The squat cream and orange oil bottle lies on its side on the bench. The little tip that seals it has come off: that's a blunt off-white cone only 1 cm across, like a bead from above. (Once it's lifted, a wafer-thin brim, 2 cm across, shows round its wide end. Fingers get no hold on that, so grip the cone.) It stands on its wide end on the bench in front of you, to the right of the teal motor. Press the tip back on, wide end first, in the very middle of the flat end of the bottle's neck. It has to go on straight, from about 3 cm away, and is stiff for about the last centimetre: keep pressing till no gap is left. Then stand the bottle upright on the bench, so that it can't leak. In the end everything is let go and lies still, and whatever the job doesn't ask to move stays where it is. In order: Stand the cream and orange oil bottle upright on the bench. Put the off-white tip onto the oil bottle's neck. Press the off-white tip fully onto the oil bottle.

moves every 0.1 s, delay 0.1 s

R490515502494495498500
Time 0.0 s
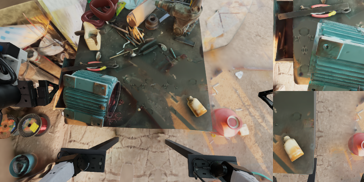C574 R607590271501589546600501497092 L430590278504588548600498495092

R480530505488490497500
R468549508481484495500
R463560509477481493500
R461563510476479492500
R462563510476479491500
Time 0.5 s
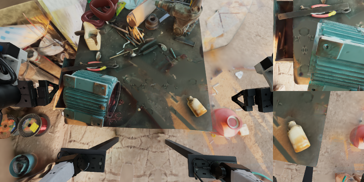C574 R597604273497596529599499513092 L430590278504588548600498495092

R462562510476479491500
R462562510476478491500
R466556509479480492500
R469549509482482493500
R480525509491488496500
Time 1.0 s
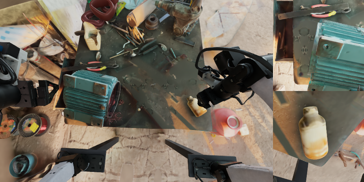C574 R579635276506599487589500545092 L430590278504588548600498495092

R489506509499493499500
R496493510504497500500
R497492509504498500500
R497492508504499501500
R496493507504499501500
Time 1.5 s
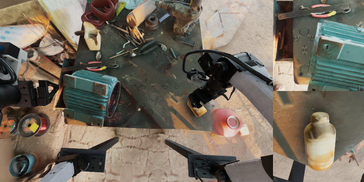C574 R576641277510598481586502551092 L430590278504588548600498495092

R497495505
R497496503
R498497502
R499498501
R500498501
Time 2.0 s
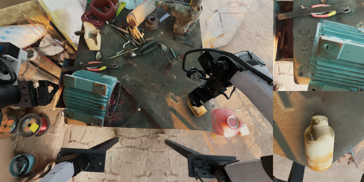C574 R575639278509598483585501552092 L430590278504588548600498495092

R500498500
R500498500
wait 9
R502517496492500495500
R504533493484500491500
R506550491479500488500
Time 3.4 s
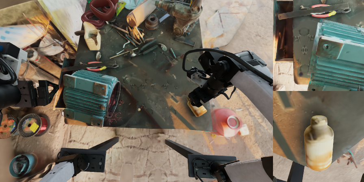C574 R575640278511598482585500553092 L430590278504588548600498495092

R508561488476502486500
R508556488480502487500
R507549490484502489500
R505532493490502492500
R503520496494502495500
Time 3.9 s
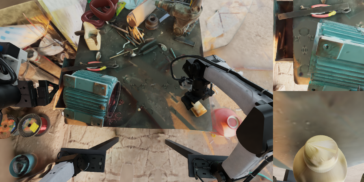C574 R577658275524588460585502553092 L430590278504588548600498495092

R502511498497502497500
R502510498497501497500
R502511497497501498500
R501511497497501498500
R501510496497501498500
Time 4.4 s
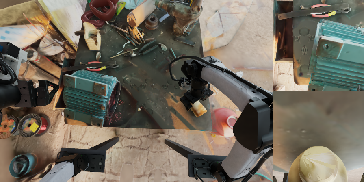C574 R578660275525587459585500553092 L430590278504588548600498495092

R501507496497501498500
R501503498
R501501498
hold
hold
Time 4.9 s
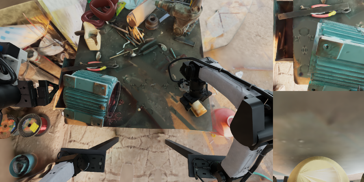C574 R578662275526586456586500552092 L430590278504588548600498495092

hold
R500500499500500500460
R500500499500500500460
R500500499500500500460
R500500499500500500460
R500500499500500500460
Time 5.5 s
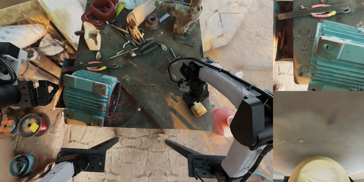C574 R578662275526586456586500552055 L430590278504588548600498495092

R500500499500500500460
hold
R496487500504500503490
R491475501509500506490
R482464503518500511490
R474455507527500516490
R470459506530501519490
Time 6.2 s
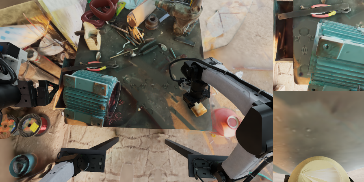C574 R576657276523592467585498553055 L430590278504588548600498495092

R469469503529501520490
R469482500526501520490
R469487498525501520490
R469488498525501520490
R470487498526501520490
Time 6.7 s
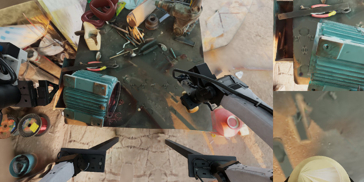C574 R564650279499599511585496552055 L430590278504588548600498495092

R470487498526501520490
R471488497526501520490
R471489498525501520490
R473490498525501519490
R473492499525501519490
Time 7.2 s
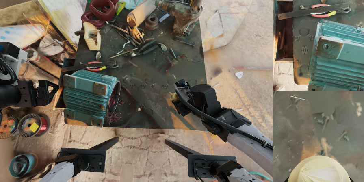C574 R551647282473582551586496551055 L430590278504588548600498495092

R475494499525501518490
R477505499522502515490
R479516500520503513490
R489528499509503506490
R500533496500503500490
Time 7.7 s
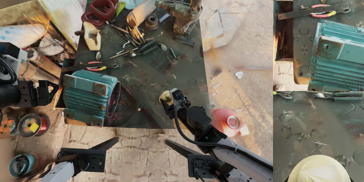C574 R537645283454547576585500552055 L430590278504588548600498495092

R504520500499503500490
R501510502
R501506501
R501505499
R502504498
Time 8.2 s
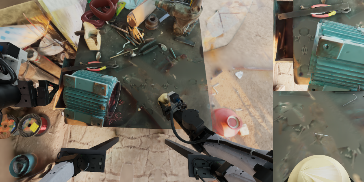C574 R537654283455546577587500550055 L430590278504588548600498495092

R502504498
R502504498
R502504498
R502504498
R502504498
R502504498
R502504499
R501504499
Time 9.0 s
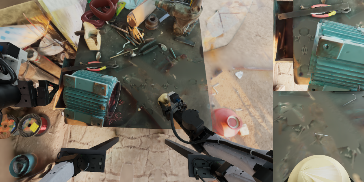C574 R537654283456546577587500550055 L430590278504588548600498495092

R501504499
R502504499
R501504499499500499537
R501503499499500499537
R501502500500500499529
R497490505503500502500
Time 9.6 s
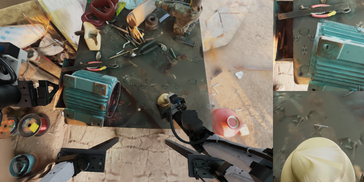C574 R538658281457550575587500550090 L430590278504588548600498495092

R496489505504500502500
R496489505503500502500
R497490504503500502500
R497479503497501499500
R498467501492503497500
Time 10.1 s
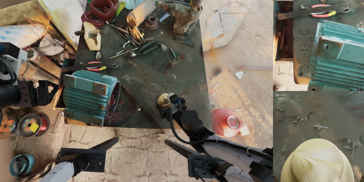C574 R539658281458552575587499549091 L430590278504588548600498495092

R495441504488505498500
R492426507486508499500
R484431505484509499495
R476443503483510499495
R466465499481511498489
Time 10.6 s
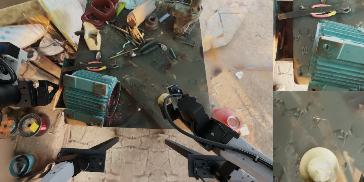C574 R538641278472577558590499545088 L430590278504588548600498495092

R459484498478512496491
R454498495476512494485
R450501494477513494489
R448506493477514495483
R447511492476514496488
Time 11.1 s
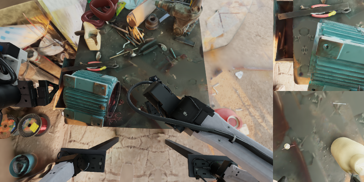C574 R522636274491595530594498535065 L430590278504588548600498495092

R454527492477513497479
R460540493479511498485
R474545492483509498484
R483544493487507499490
R490527494491505500495
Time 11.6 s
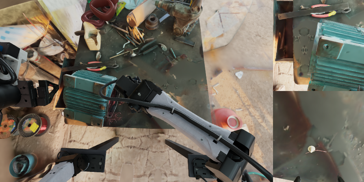C574 R508649272502600505597497523035 L430590278504588548600498495092

R493512496495503501500
R493503499497502502500
R494501499
R495502499
R497504499
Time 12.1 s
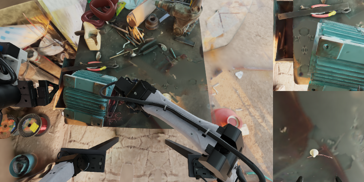C574 R506653271502600501598498521032 L430590278504588548600498495092

R498504499
R499503499
hold
hold
hold
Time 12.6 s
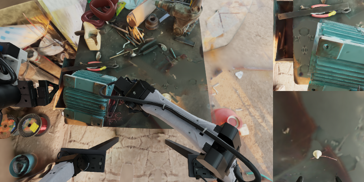C574 R505654271501600499598499520032 L430590278504588548600498495092

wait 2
R500511498
R499519497
R501521494
R505524491498500497500
R505523492499500497500
R505522493
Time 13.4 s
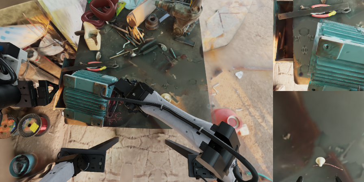C574 R504658271500600500598500520032 L430590278504588548600498495092

R505520493498499497500
R505517493498499497500
R505516493
R505516494
R505517493
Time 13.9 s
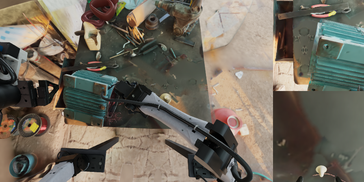C574 R504662271500600500598500519032 L430590278504588548600498495092

R505516493
R506513493
R505510493
R505509494
R505508494
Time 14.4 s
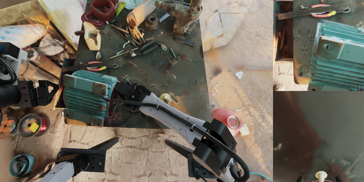C574 R504664271500600500598500520032 L430590278504588548600498495092

R504506495
R502503497
hold
hold
hold
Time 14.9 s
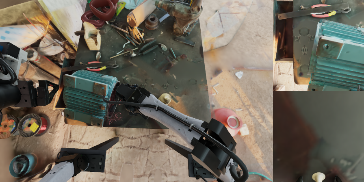C574 R505666269502600498598498520032 L430590278504588548600498495092

R500500500500500500467
R500500500500500500467
R501500500500500500490
R501500501500500500492
R501500500500500500492
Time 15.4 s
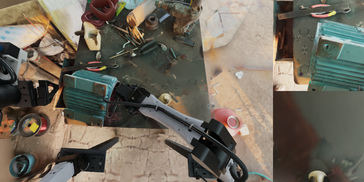C574 R505667269502600498598499520008 L430590278504588548600498495092

R501500500500500500492
R502484501
R503468501
R503443504
R496419511504500505492
R498406517507500508492
R504402520508500510492
